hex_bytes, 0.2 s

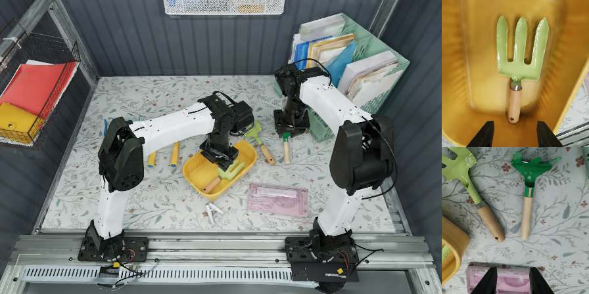R 192 701 518, 0 100 8, 100 0 -2, 31. L -23 736 431, -2 100 -1, 77 1 -64, 42. Camera 840, -2 83 56, 100 3 0

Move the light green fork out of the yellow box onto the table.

800800800800800800A657E080088280187B82C882
